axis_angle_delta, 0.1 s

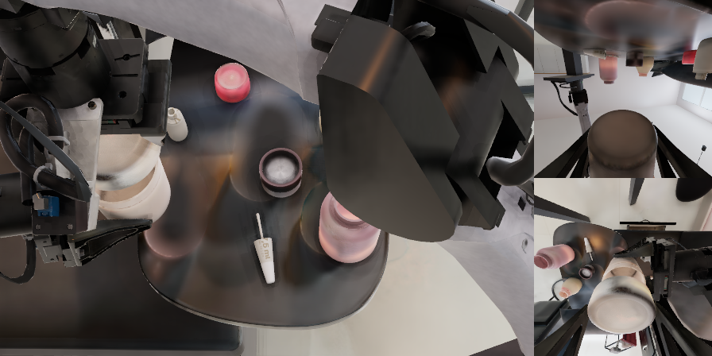R 302 68 817, -2 -2 -100, 32 95 -2, 80. L 295 69 722, -12 -98 -17, 99 -12 -2, 70. Camera -5 9 1328, 40 -9 -91, -32 -95 -5

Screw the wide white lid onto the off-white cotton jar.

right position: -0.9 0.0 -0.8; rotation: -0.98 0.14 -0.13 0.6; gripper: 7.7
left position: 0.0 0.0 0.0; gripper: 6.7
